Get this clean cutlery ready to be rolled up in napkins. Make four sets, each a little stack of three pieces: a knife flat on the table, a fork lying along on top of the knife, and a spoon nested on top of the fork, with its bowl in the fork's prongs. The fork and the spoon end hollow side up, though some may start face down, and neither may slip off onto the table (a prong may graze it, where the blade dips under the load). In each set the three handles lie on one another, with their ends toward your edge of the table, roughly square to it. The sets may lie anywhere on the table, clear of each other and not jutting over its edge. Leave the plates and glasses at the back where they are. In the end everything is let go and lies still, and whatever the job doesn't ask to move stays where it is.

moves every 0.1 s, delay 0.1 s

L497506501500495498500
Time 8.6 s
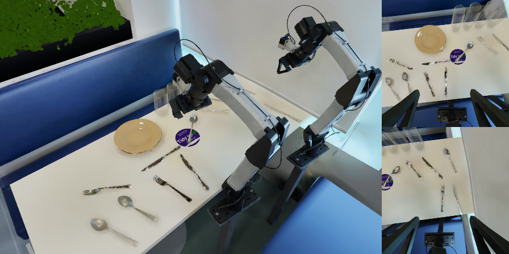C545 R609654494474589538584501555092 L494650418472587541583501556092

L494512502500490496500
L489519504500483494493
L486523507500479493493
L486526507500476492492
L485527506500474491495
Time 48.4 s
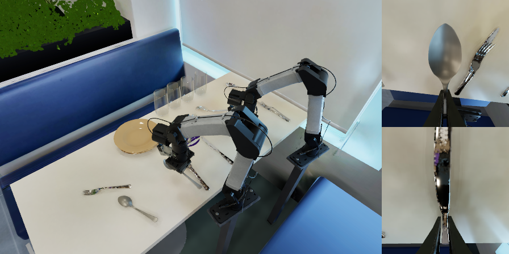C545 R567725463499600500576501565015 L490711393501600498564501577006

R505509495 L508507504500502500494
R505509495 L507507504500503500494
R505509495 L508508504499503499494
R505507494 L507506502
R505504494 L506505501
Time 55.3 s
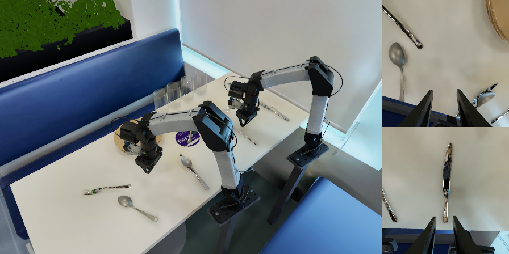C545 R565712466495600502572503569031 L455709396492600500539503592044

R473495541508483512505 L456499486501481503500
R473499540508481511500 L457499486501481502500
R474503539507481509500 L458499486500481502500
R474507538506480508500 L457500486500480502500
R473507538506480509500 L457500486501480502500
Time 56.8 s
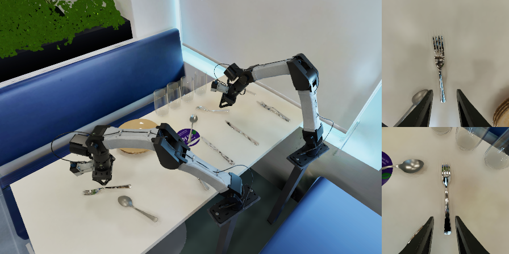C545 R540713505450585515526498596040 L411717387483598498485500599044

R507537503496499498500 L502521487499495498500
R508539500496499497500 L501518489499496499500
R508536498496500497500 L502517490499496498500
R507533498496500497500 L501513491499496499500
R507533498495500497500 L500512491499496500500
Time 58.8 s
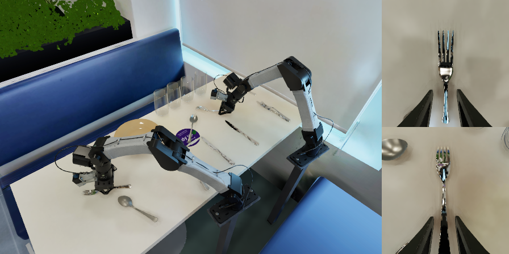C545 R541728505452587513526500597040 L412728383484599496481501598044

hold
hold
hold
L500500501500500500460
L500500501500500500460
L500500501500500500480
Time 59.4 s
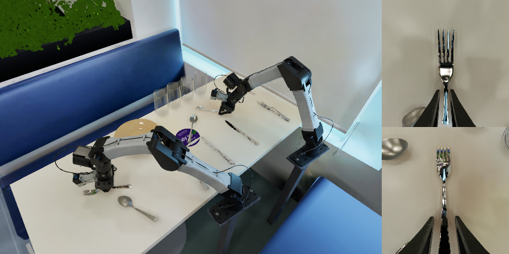C545 R542728505452587513526500597040 L412728383485599496481501598007

L500500501500500500494
L500500501500500500494
L500500501500500500494
L500487501
L500475501
R500499501500500500460 L498461502
R500499501500500500460 L493451503501500504494
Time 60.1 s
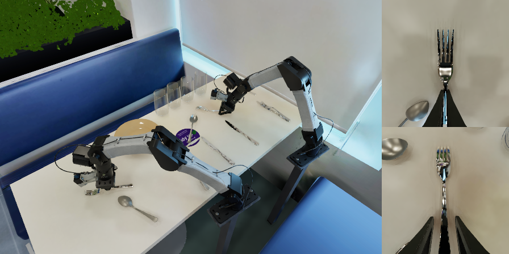C545 R542728505452587513526500597015 L414723383489599495481502598007

R499499501500500500486 L503457508501503505494
R499499501500500500487 L513466514501505505494
R499499501500500500487 L528475518501508503494
R499499501500500500487 L531470524501510506494
R499487501 L532467527502512507494
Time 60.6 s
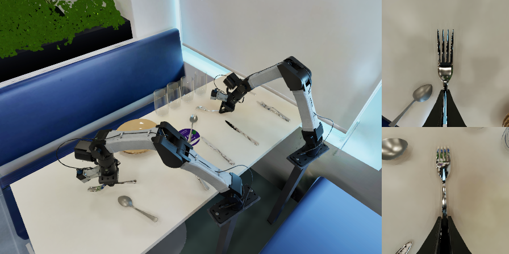C545 R542728505452587513526500597014 L422719385491599495484503599006

R499474501 L533470526502512506494
R498459501 L533475524502512506494
R496445503502500502490 L533478524502512505494
R494447506504500504490 L522479519502509505494
R487438510505502511490 L522479520502509505494
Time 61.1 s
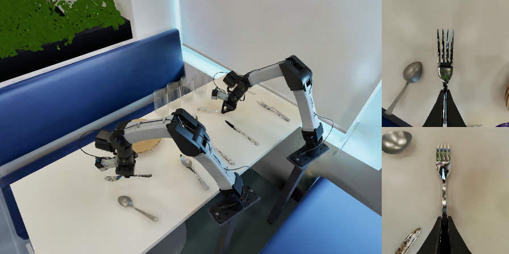C545 R544724503457590507526505596014 L437716393490599496496503600006

R485433508503505514490 L525480521503510506494
R484442505498510518490 L533480524503511505494
R481451505495514522490 L534479526503512505494
R482463502491516524490 L534480526503512505494
R489476494487516522490 L534482525503512505494
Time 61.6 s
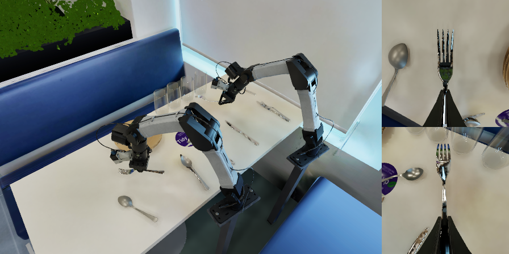C545 R538711506442580512535511593014 L450715399490599497507503600006

R492482490484515521490 L535483525503512505494
R493480489483514521490 L535484524503512505494
R494475488482513521490 L535484524504511505494
R495472488481513522490 L535485523504510504494
R497471486480511522490 L535486524504510504494
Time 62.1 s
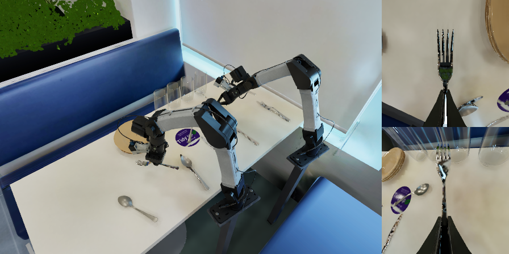C545 R535712504425566510544538581014 L466715407489599499522503598006

R499472484479510521490 L535486524504510504494
R501472482478509521490 L535487524504509504494
R503471480478507521490 L535487523504509504494
R506470477477505520490 L535488523504508504494
R508470476476504519490 L535489522504508503494
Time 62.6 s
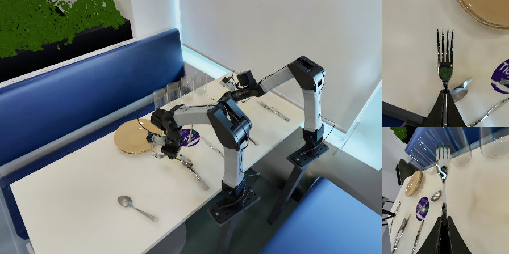C545 R536708499412546506539566564014 L482714415489599501535503594006

R510469474475502519490 L535489522504508503494
R512469472475501518490 L535490521504508503494
R516470468474499516490 L536490521504508503494
R518470465473497515490 L536490520504508503494
R520469463473494515490 L536490520504507503494
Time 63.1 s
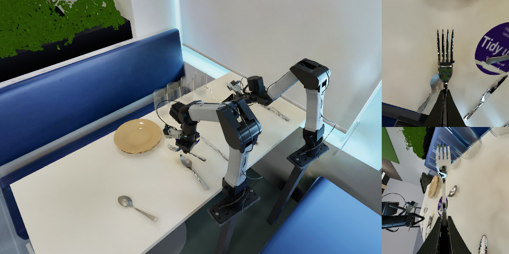C545 R541702489403526498523588541014 L497714423490599503547502588006

R522471461473493514490 L536490520504507503494
R525474459474491510490 L536491520503507503494
R525477459475491508490 L535491518503507502494
R517479471483493506490 L524491511503504502494
R515481474485493504490 L521493509503503502494
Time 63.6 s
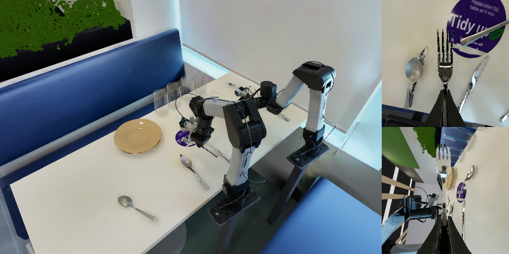C545 R549696475402509485506599515014 L512714431489599505557502582006

R514482477487494504490 L520495509503504502494
R515481477489494505490 L521496509503505501494
R512484482491495504490 L516497507503504501494
R504487486493497502490 L512500506503503501494
R497489490496498501490 L510502505503503501494
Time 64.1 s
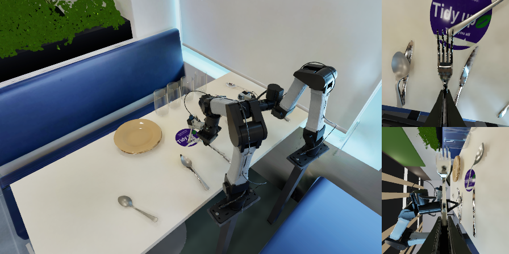C545 R553693468402502478502600502014 L518714433489599506561502579006

R494489491 L509504504502503501494
R492488491500499503490 L508504503502503501494
R491488492 L508505503502503501494
R490489494 L507505502501503501494
R490491496500501502490 L508505502501503501494
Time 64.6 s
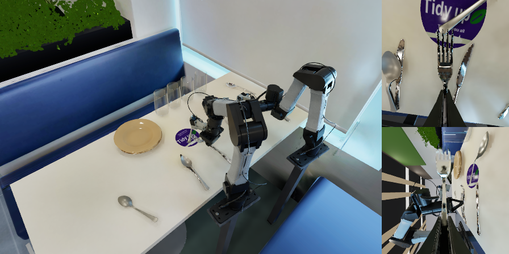C545 R552692465403502475502600499014 L521717434489599507563501578006

R491491498 L506504502501503501494
R493491500501502502490 L504501502
R494491501501502503490 L503500501
R494490501501502503490 L503499501
R495492501 L503498502
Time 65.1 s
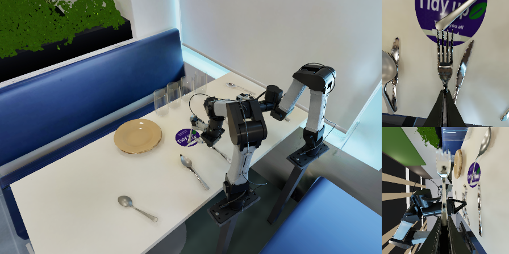C545 R551692464403501475501600499014 L521718434489599507564502577006

R495493501 L502498502
R496493501 L501498501
R497493502 L501498501
R498494502 L501497501
R498494501 L500497501
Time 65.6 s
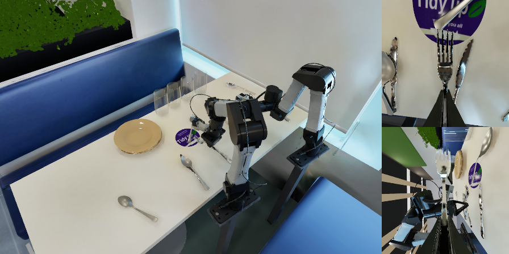C545 R550691464403500477501600498014 L522719435489599507565502576006

R499496500 L499497501
R500497500 L499497501
R500497500 L500497501
R500497500 L500498501
R500498500
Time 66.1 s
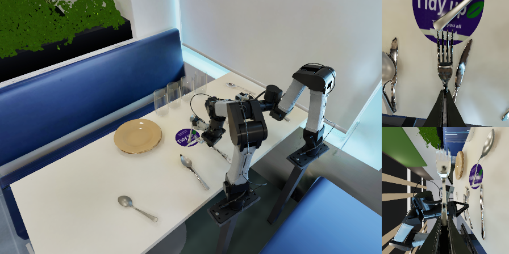C545 R549690464403500477500600498014 L522718435488599508565501576006

R501498499
hold
hold
hold
hold
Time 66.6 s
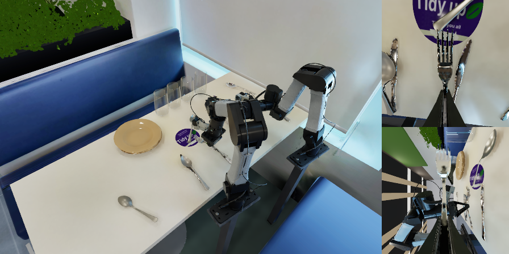C545 R549690464403499477500600499014 L522718435488599508565501576006

hold
L510505501500504500494
L519509502501507500494
L524511501500509500494
L519509500500507499494
L514508499500505499494
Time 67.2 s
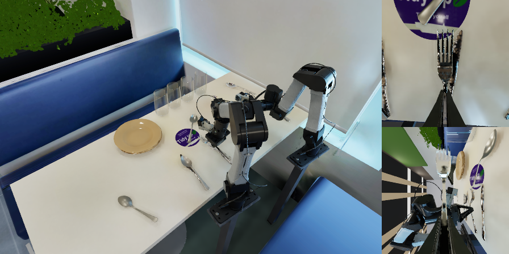C545 R549690464403499477500600499014 L529721436489599511572501570006

L511508498500504499494
L511508498499504499494
L510507498500504499494
L509507499500503500494
L508506497
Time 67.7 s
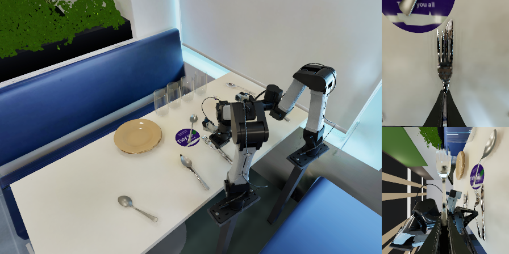C545 R549690464403499477500600499014 L532724435489599512575500566006

L505506497
L502508497
L500506497
L500504497
L500503498
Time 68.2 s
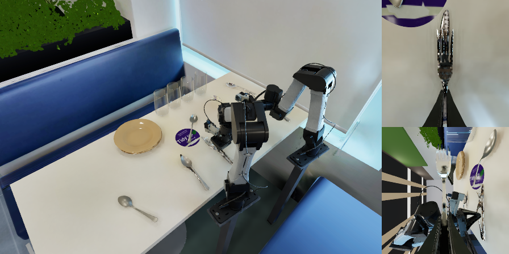C545 R549690464403499477500600499014 L533725435489599512576500565006

L500503498
L500503499
L500502499
L500502499
L500502499
L500502499
L500502499
L500502499
L500502499
hold
L500501499500501499539
L500500500500501500539
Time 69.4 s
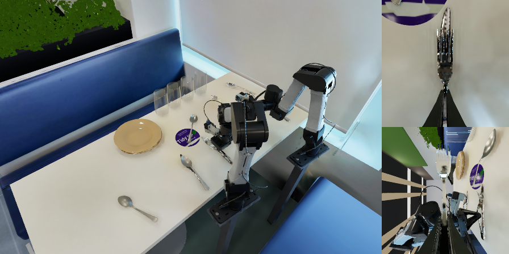C545 R549690464403499477500600499014 L533726435489599512576500565021

L501500500500501500524
hold
hold
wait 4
L500484500
L500468500
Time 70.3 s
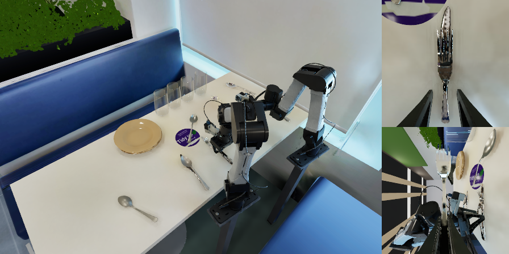C545 R549690464403499477500600499014 L534726434489599511576501565045

L501449510504498497500
L500435527512496495500
L501451538517492490500
L503472540519490485500
L503491537518487482500
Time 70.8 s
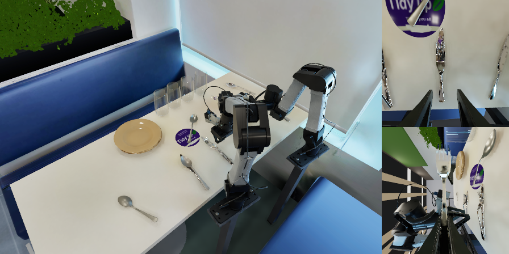C545 R549690464403499477500600499014 L534711440494598518573491567045

L505496538518487480500
L505501534516488479500
L505505529514488477500
L504504525514490477500
L504501525514491476500
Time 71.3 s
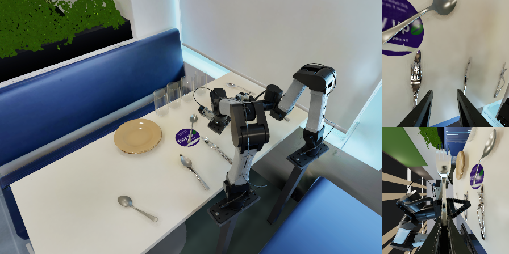C545 R549690464403499477500600499014 L534710458510588546558457570045

L503498523514492476500
L503497523514493475500
L502494520514495475495
L501493517514497475495
L500489513515499475500
